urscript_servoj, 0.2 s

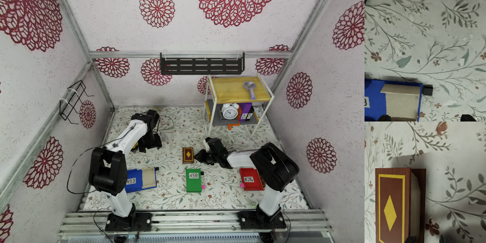R joints 34 106 44 13 -19 47, 317 -32 21, 35 61 -71, 2 -76 -65, 24. L joints -16 101 83 -71 0 -32, 314 220 130, 3 1 -100, 27 -96 0, 61. Camera -122 64 880, 64 -1 -77, -2 -100 0
servoj([0.5869, 1.8421, 0.7649, 0.2279, -0.3384, 0.8284]) # right
rq_move(188) # right
servoj([-0.2711, 1.7602, 1.4436, -1.2436, -0.0055, -0.5507]) # left
rq_move(87) # left

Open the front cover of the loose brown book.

servoj([0.5850, 1.8431, 0.7621, 0.2659, -0.3523, 0.8281]) # right
rq_move(189) # right
rq_move(90) # left
